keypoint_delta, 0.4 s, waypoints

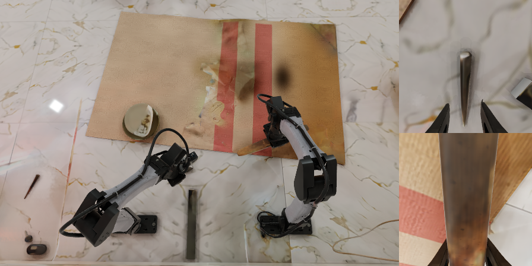R 279 1046 339, 9 100 -2, 35 -5 -93, 38. L -116 1069 207, 21 97 9, 56 -4 -83, 35. Camera 1112, -3 94 34, 100 3 0

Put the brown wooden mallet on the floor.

R471489447507497476487502549 L507453530507499538492487538
